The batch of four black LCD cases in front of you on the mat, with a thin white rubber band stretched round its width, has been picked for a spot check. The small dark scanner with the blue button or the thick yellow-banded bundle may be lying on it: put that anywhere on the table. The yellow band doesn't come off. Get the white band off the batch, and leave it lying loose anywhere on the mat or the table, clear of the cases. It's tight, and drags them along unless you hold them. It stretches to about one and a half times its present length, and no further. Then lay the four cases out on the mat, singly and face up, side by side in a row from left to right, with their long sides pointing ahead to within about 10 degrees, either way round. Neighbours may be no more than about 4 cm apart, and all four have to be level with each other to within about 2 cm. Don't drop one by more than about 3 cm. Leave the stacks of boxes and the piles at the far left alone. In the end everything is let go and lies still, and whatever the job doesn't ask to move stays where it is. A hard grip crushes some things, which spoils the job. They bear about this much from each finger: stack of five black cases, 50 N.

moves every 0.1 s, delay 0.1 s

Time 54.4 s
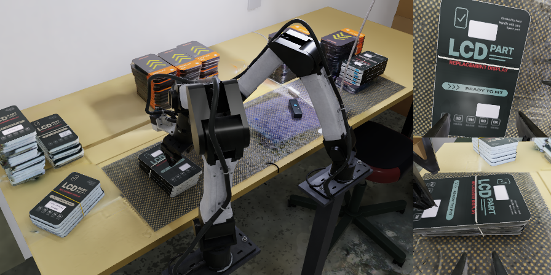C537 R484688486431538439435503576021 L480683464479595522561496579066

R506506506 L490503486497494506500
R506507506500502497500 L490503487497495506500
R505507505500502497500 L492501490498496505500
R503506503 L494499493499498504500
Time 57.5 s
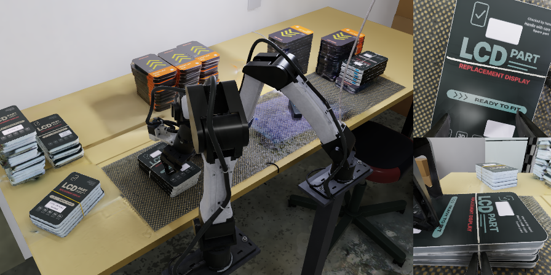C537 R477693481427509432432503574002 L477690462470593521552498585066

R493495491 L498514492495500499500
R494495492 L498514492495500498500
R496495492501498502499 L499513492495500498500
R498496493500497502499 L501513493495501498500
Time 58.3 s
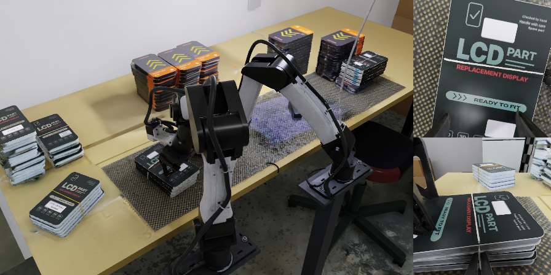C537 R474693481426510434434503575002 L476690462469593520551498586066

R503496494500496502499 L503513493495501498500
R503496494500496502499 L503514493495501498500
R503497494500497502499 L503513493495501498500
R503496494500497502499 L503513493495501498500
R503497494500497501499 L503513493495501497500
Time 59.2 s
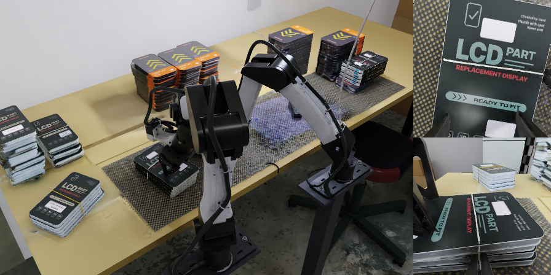C537 R474693481426510434434502575002 L476690462468593520551499586066

R504498496499497500499 L509491492495501495500
R504499502 L516492492496501493500
R503500508 L520497494498500493500
R501500510500503499499 L520501496500499493500
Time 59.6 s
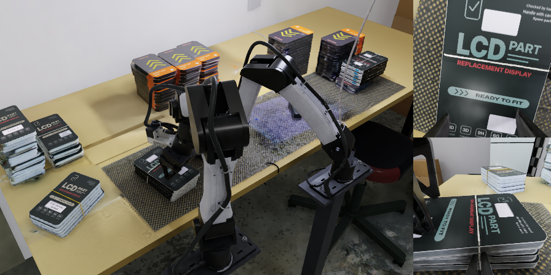C537 R475692476430508429429502570002 L478689456472595511551505586066

R503500518502504498499 L516509501502500494500
R506499524504504497499 L513518501502500495500
R508495527506503498499 L511516501501501496500
R511494532508504500499 L510515499498501496500
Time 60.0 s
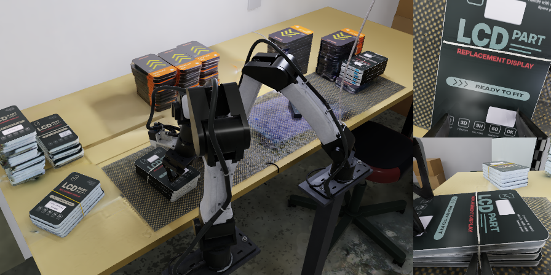C537 R476693477432512428428508569002 L480690456474596513550502587066

R508494529508504503499 L510514497497501496500
R504494525508504506499 L510514496496501496500
R500495521507505505499 L509514495496501496500
R499495520506505504499 L509514495496501496500
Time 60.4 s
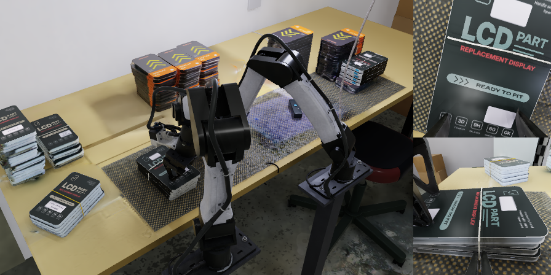C537 R478693480433515427427507568002 L480690457474595515550500586066

R498495520505506503499 L509514495496501496500
R498495520504506502499 L509514495496501496500
R498495519504506502499 L509514495496501496500
R497496518504506502499 L509514495496501496500
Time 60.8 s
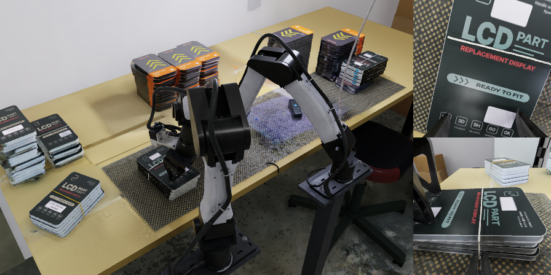C537 R479693480433514427427506568002 L480690457474595515550500586066

R495496515505506502499 L509514495496501496500
R495497513505505501499 L509514495496501496500
R494497511505505501499 L509514495496501496500
R494498510505505501499 L509514495496501496500
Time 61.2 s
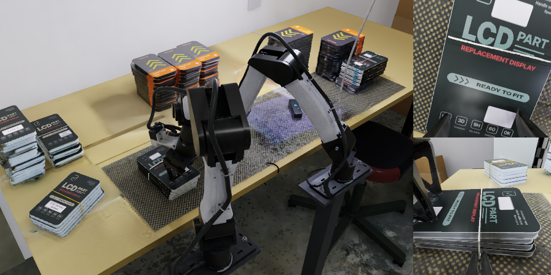C537 R480692482432514428428506569002 L480690457474595515550500586066

R495499507503503501499 L509514495495501496500
R497499502 L509514494495501496500
R499499497 L509514494495500496500
R500498495498498500499 L509514493495500496500
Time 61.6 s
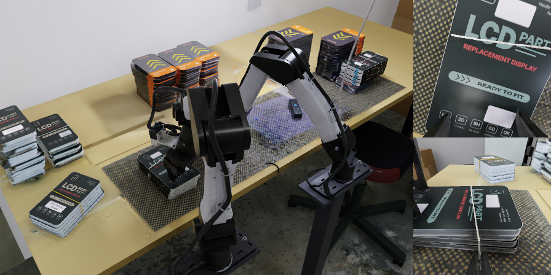C537 R478693486428517433432502573002 L480690457474595516551500586066

R500498494498497500499 L509514493495500496500
R500499495 L509514493495501496500
R500499495 L509514493495501496500
R500499495 L509514493495501496500
R501500495 L509514493495501496500
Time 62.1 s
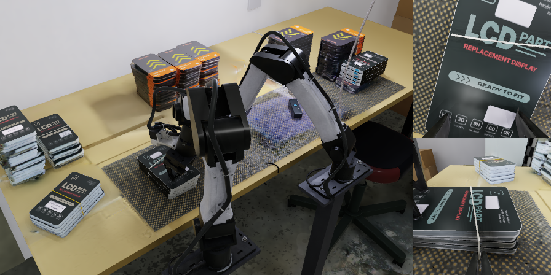C537 R478692486428517432432502573002 L480690457474595516550499586066

R501500495 L509514493495501496500
R501501495 L509514493495501496500
R501501496 L509514493495501496500
R501501496 L509514493495501496500
R502501497 L509514493495501496500
R502502497 L509514493495500496500
R502502497 L509514493495500496500
R496503505503501495499 L508514494494501494500
R490504514508502490499 L507514494493501493500
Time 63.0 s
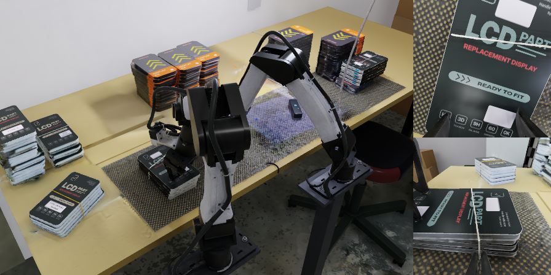C537 R477692485429517432431503572002 L480690457474595516550499586066

R485503522514504489499 L507514495493501492500
R480500529521505491499 L507513497493501490500
R475501537525506492499 L507513497493501490500
R471501545528507492499 L506513497493501490500
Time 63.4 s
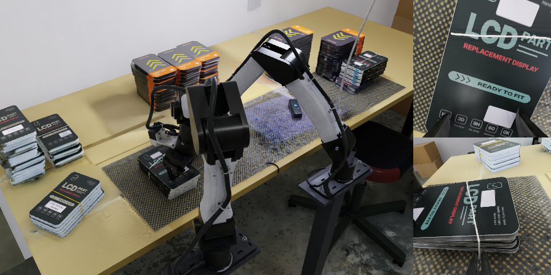C537 R475692487435531431432517571002 L480690458476596514550500586066

R471506547527508491499 L506513497493501492500
R472513546525508489499 L507514496494501493500
R473515548524508488499 L507514495495501494500
R473513549524508487499 L507514494495501494500
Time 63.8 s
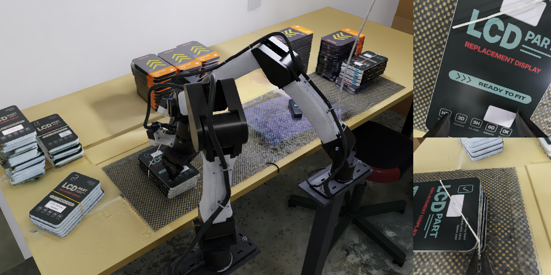C537 R466690494438551440436512576002 L480690458480597513550499586066

R473510540521509487499 L507514493494501495500
R473509530519509488499 L506514493494501495500
R475510517515509489499 L506514493494500495500
R476513509512510489499 L505513493494500496500
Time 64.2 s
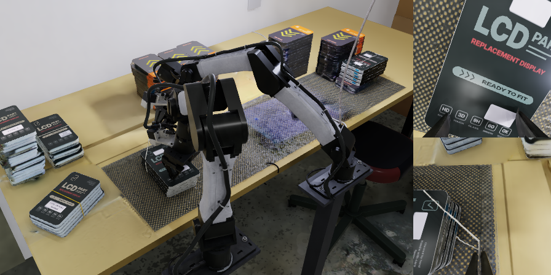C537 R456686500442564450438505579002 L480690459481597513551499586066

R475514503508512491499 L505513493494500496500
R474513499506513493499 L505513493494500496500
R474516492503513494499 L505513492494500496500
R472519487501512495499 L505513492494500496500
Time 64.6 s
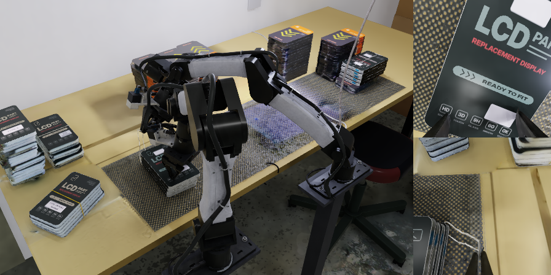C537 R447683497441569459444500583002 L481690459481597513551499586066

R471521484499513497499 L505513493494500496500
R472524479496513498499 L505513492495500496500
R473528474494512498499 L505513492495500496500
R476533473492512497499 L505513492494500496500
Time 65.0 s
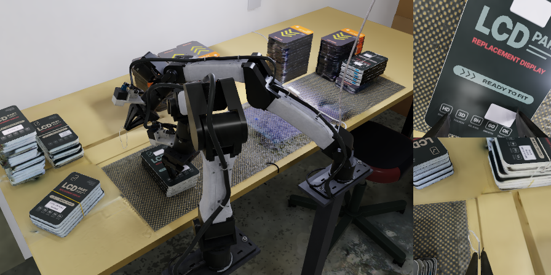C537 R435677494430563466452494587002 L480690459481597513551499586066

R478534480491512497499 L506513492494500496500
R480533488490512497499 L505513492495500496500
R482531495490511498499 L505513492495500496500
R482527500491511499499 L506513492494500496500
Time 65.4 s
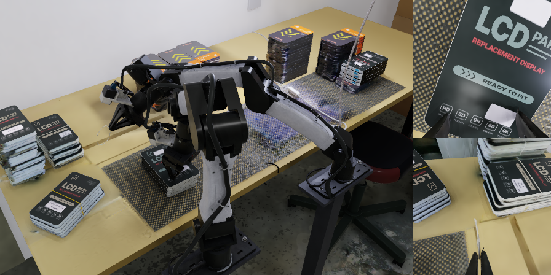C537 R426673488422553468459495591002 L480690459481597513551499586066

R488526499493508497499 L506513492494500496500
R494527497495506495499 L505513492495500496500
R497529496497504494499 L505513492495500496500
R498531496498504494499 L506513492494500496500
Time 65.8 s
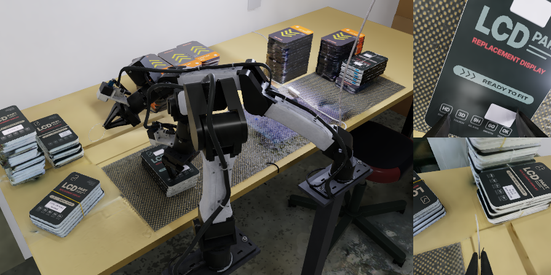C537 R423672489418549469464499593002 L480690459481597513551499586066

R498531496499503494499 L506513492494500496500
R499532496499503494499 L505513492495500496500
R500530496499502494499 L505513492495500496500
R500523497499502495499 L506513492494500496500
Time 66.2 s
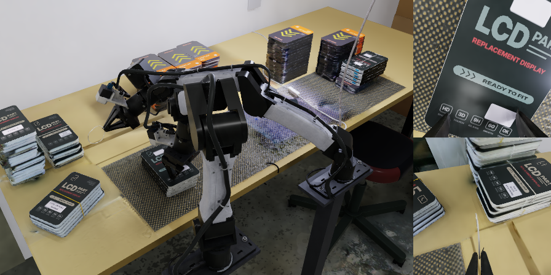C537 R422675489419550470466500594002 L480690459481597513551499586066

R501514500499501497499 L506513492494500496500
R502507501 L505513492495500496500
R502503500 L505513492495500496500
R502502500 L506513492494500496500
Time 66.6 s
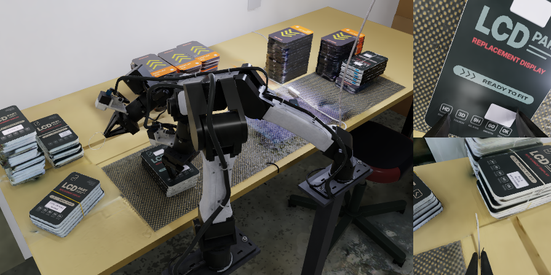C537 R422680488420552471467502594002 L480690459481597513551499586066

L506513492494500496500
R500496501 L505513492495500496500
R500496501 L505513492495500496500
R500496501 L506513492494500496500
R500496501 L506513492494500496500
R500496501 L505513492495500496500
R500497500 L505513492495500496500
R500497500 L506513492495500496500
R500497500 L506513492494500496500
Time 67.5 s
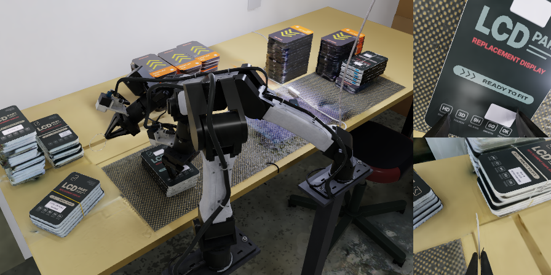C537 R423681488420553471467502594002 L480690459481597513551499586066

R500497499 L506513492494500496500
R513503510501500498499 L505502492495500496500
R526509520502499495499 L505492492495500496500
R538510531504499493499 L502484493495507496500
R542499541506499494499 L496476500499515497500
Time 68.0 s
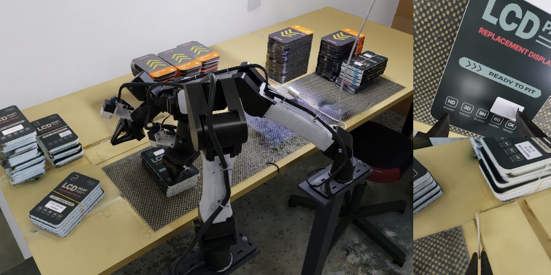C537 R428689490425558470467506594002 L482690455483598507552503586066

R544492543507498496499 L488476508504527499500
R543493539507497496499 L483477512507537499500
R543499536507496495499 L482482510507545500507
R543503535507496494499 L481485511507550500507
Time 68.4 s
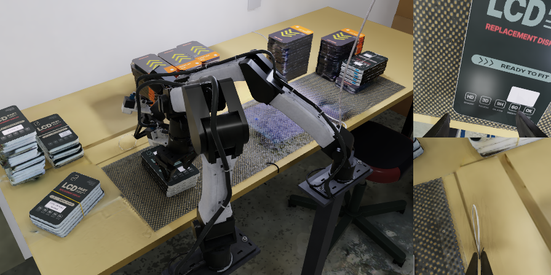C537 R443693504431567473469506595002 L478687452488599506569504572068

R544505536507495494499 L482487511507553500506
R544505537507496494499 L482488510507555500500
R541505536507496495499 L482488511508556500505
R541509535507497493499 L481489512508557500500
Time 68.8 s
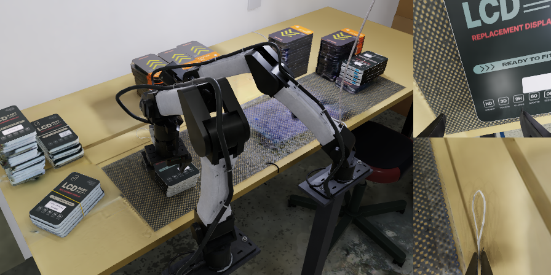C537 R457697515437573474467506594002 L471687450496599511594500534076

R529509525506498494521 L482492511507557499505
R518507516506499496521 L482493510506557499500
R515490509505499497513 L481494510507556499500
R515471503503498499500 L480495511508556500500
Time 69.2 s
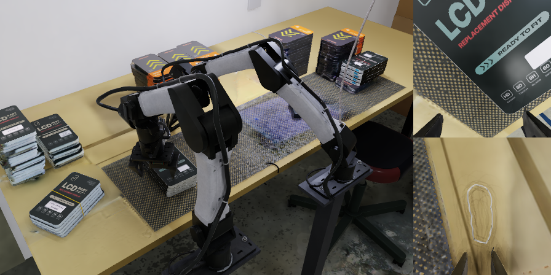C537 R465700522442577475467505594021 L465687449506599512599496483081

R522446499503497502500 L480500511508552500505
R528426499503496506500 L481505512508548500505
R538423489502493511500 L484513513508537500500
R545432479499489514500 L488519514507527500500
